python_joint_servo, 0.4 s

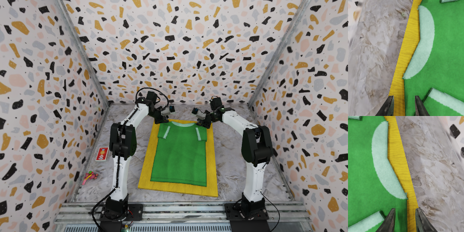R joints 13 120 95 -34 -26 -52, 486 -111 110, 35 54 -77, 92 -35 18, 29. L joints -14 132 117 -51 32 65, 502 91 119, 21 -60 -77, -98 -13 -17, 29. Camera -124 60 878, 65 -2 -76, -1 -100 1
right.servo_j([0.235, 2.100, 1.663, -0.590, -0.454, -0.907])
right.gripper.move(0.029)
left.servo_j([-0.237, 2.304, 2.046, -0.894, 0.551, 1.137])
left.gripper.move(0.029)

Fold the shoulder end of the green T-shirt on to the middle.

right.servo_j([0.235, 2.116, 1.647, -0.561, -0.457, -0.891])
right.gripper.move(0.014)
left.servo_j([-0.237, 2.363, 2.068, -0.888, 0.577, 1.168])
left.gripper.move(0.014)
